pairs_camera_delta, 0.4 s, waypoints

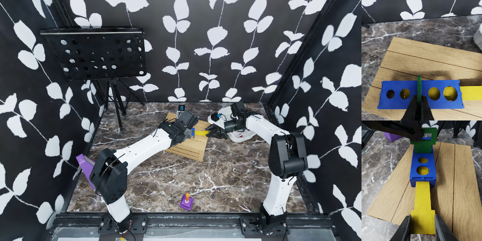R 141 61 882, -87 29 40, 4 -77 64, 33. L 0 37 845, 3 -11 99, 100 6 -2, 4. Camera 871, 1 -63 -78

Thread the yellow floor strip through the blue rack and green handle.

R: position x=-7 y=+0 z=+2 rotation rx=-0.3 ry=+0.6 rz=+0.1 grip=-11 | L: position x=+2 y=-3 z=+1 rotation rx=+0.4 ry=+0.3 rz=-0.5 grip=-4
